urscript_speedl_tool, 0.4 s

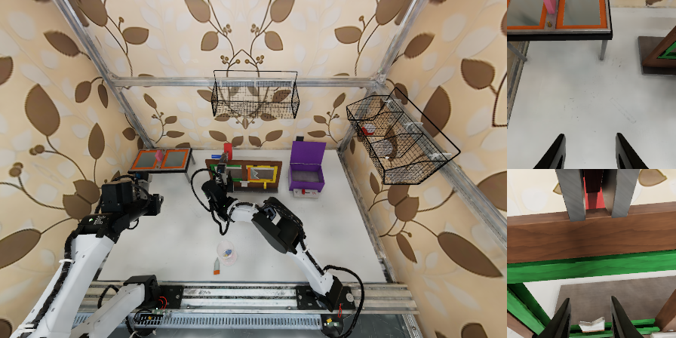R -135 676 523, 6 15 99, 100 6 -7, 36. L -371 602 344, 0 71 71, 100 0 0, 45. Camera 801, 0 78 63, 100 0 0

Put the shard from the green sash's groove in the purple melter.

speedl(in_tool([0.000, -0.001, 0.000, -0.01, 0.02, 0.00]), a=5) # right
rq_move(190) # right
speedl(in_tool([0.000, 0.000, 0.000, 0.00, 0.00, 0.00]), a=5) # left
rq_move(135) # left
